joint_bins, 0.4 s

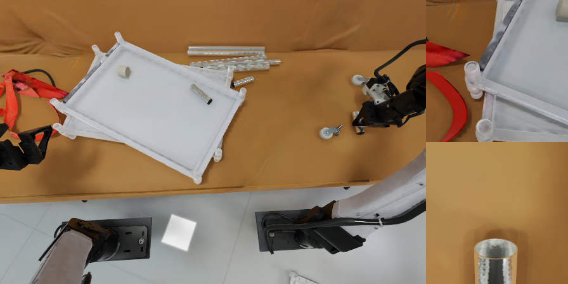R joints -42 119 81 -47 -6 -36, 306 -501 7, 13 3 -99, -9 -99 -4, 18. L joints 56 60 39 -35 49 47, 240 383 166, 83 -10 -54, -11 -99 1, 91. Camera 43 3 567, 36 -5 -93, -5 -100 4

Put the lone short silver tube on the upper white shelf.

150 98 110 117 127 126 0 128 128 128 128 128 128 255
